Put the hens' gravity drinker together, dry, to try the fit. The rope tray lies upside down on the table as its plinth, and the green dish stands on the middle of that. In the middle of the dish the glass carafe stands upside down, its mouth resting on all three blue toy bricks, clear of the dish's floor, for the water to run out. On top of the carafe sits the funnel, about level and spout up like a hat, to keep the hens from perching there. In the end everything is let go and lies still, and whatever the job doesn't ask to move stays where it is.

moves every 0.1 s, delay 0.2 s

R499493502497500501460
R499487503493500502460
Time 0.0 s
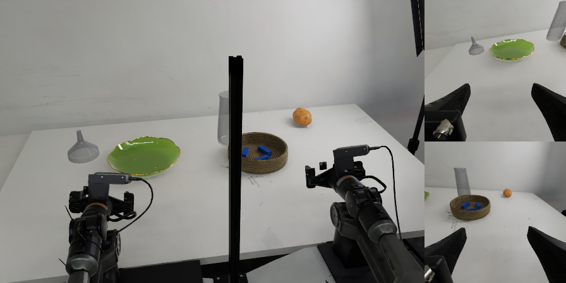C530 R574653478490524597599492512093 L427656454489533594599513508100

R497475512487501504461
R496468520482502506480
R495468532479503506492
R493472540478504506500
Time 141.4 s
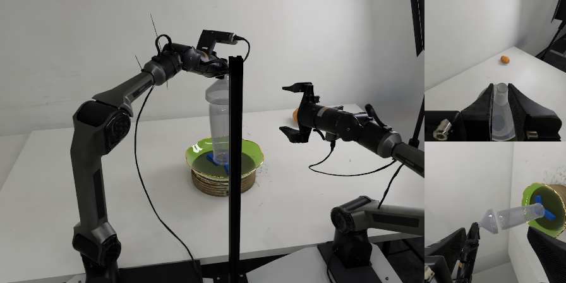C530 R544612487448519583495597475100 L507597518548543576585499447021

L499510496
L499514496
L500516497
L500515499
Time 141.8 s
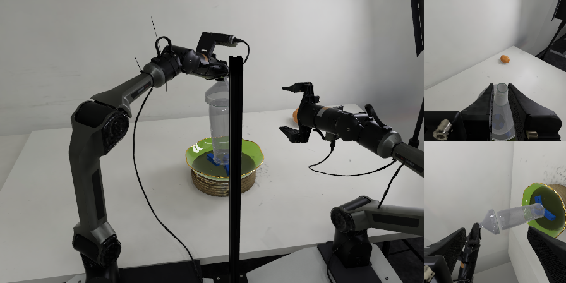C530 R544612487448519583495597475100 L506599517548543576585499447021

L501513500
L500508500
L500506500
L500506500
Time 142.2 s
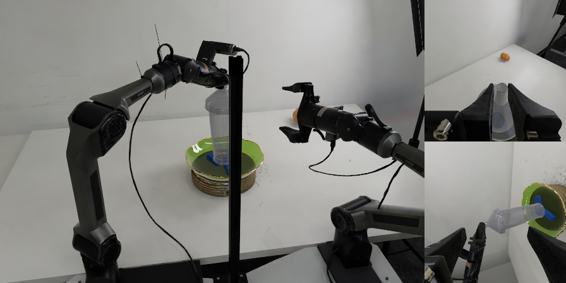C530 R544612487448519583495597475100 L506604516548543576585499447021

L500508500
L500509500
L500509500
L500505500
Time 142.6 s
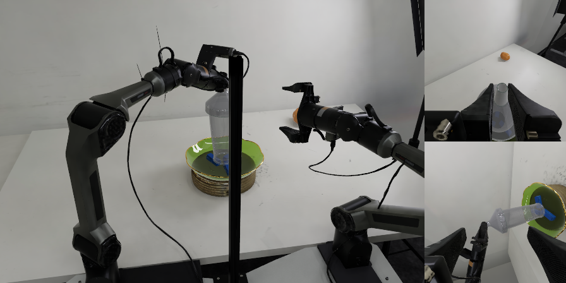C530 R544612487448519583495597475100 L506607516548543576585499447021

L500502500
hold
hold
hold
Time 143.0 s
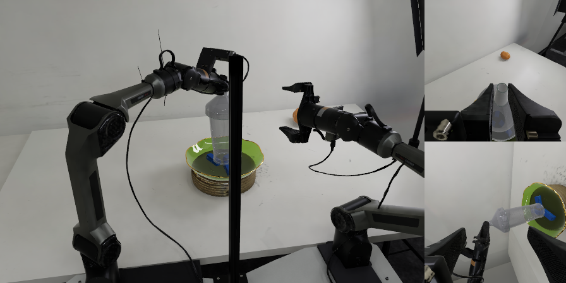C530 R544612487448519583495597475100 L506608516548543576585499447021

L500501500500500500514
hold
L500500500500500500496
L500501500499500500488
L500501500499500500493
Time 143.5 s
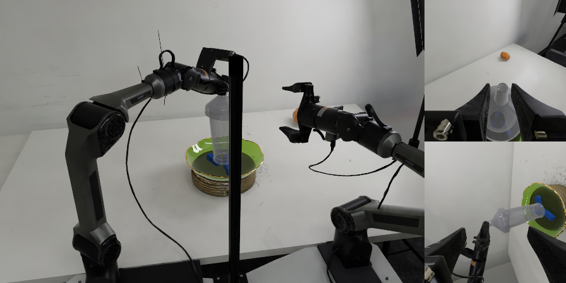C530 R544612487448519583495597475100 L506608516549542576585499447027

hold
hold
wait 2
L500501500500500500512
L500501501500500500512
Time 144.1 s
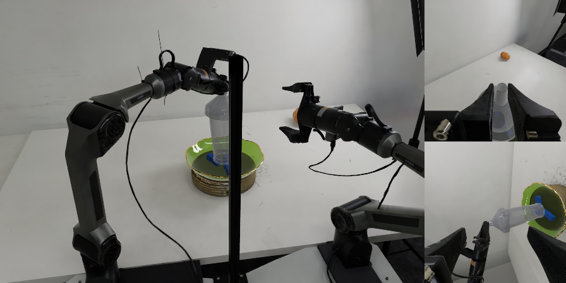C530 R544612487448519583495597475100 L506608516549542576585499447020

L500501500500500500506
hold
hold
hold
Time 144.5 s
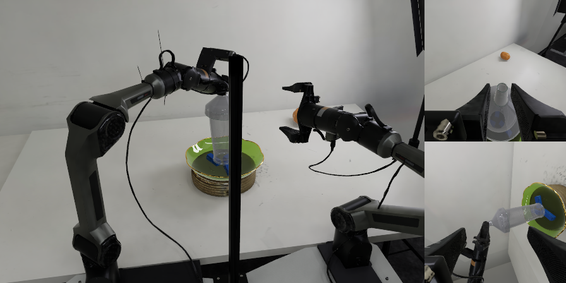C530 R544612487448519583495597475100 L506608516549543576585499447032

L500501500500500500518
L500501500500500500518
L500501500500500500509
hold
hold
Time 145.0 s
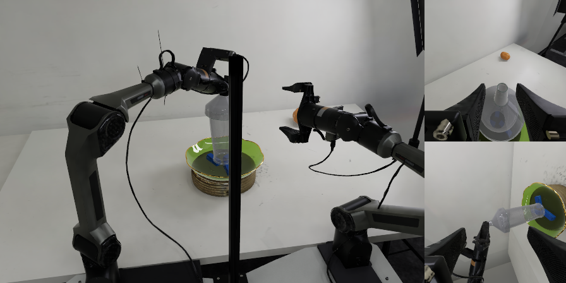C530 R544612487448519583495597475100 L506608516549543576585499447050

hold
hold
L497497496
L494494492
L489489483
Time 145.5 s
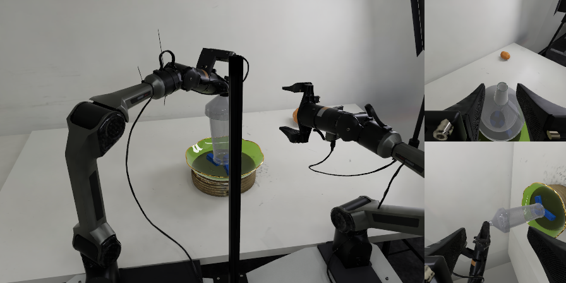C530 R544612487448519583495597475100 L506608516548543576585499447050

L484486476
L480483471
L479481468
L478475465
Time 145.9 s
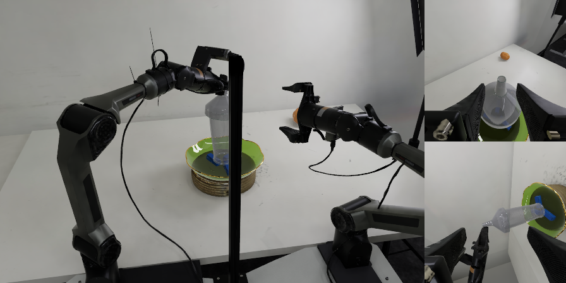C530 R544612487448519583495597475100 L501602508549541577585499447050

L476471462
L484480473
L492491486
L498499496
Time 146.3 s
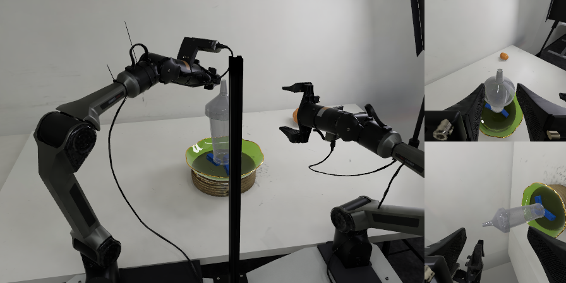C530 R544612487448519583495597475100 L495594498549541577585499447050

hold
hold
hold
hold
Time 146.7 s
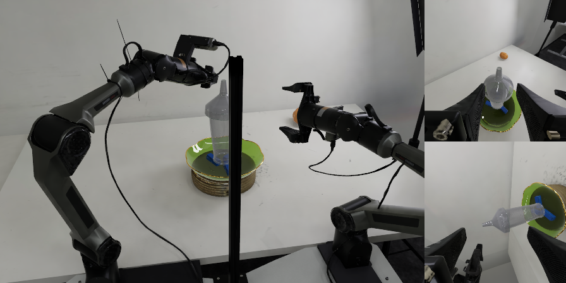C530 R544612487448519583495597475100 L494594497549542576584499447050

hold
hold
hold
hold
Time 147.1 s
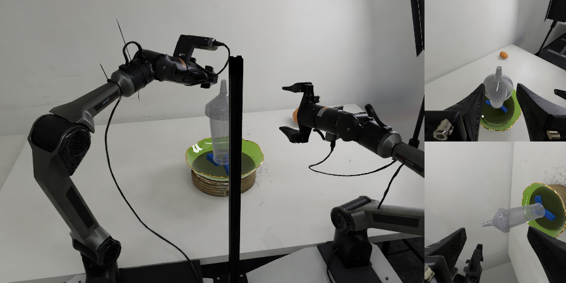C530 R544612487448519583495597475100 L494594497549542576585498447050

hold
hold
hold
hold
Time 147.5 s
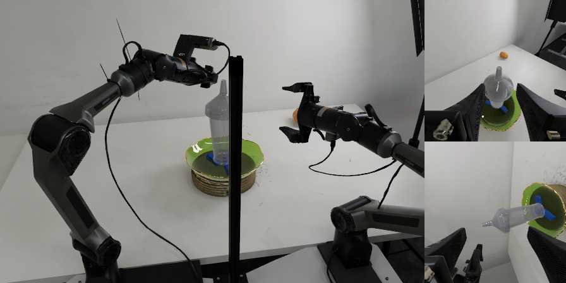C530 R544612487448519583495597475100 L494594497549542576585499447050

hold
hold
hold
hold
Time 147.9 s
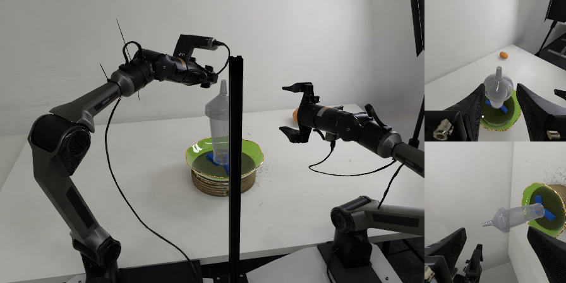C530 R544612487448519583495597475100 L494594497549542576585499447050

hold
hold
hold
hold
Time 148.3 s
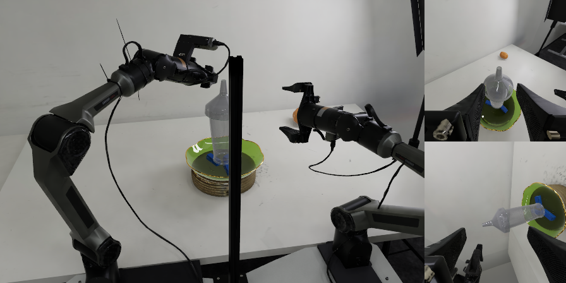C530 R544612487448519583495597475100 L494594497549542576585499447050

done
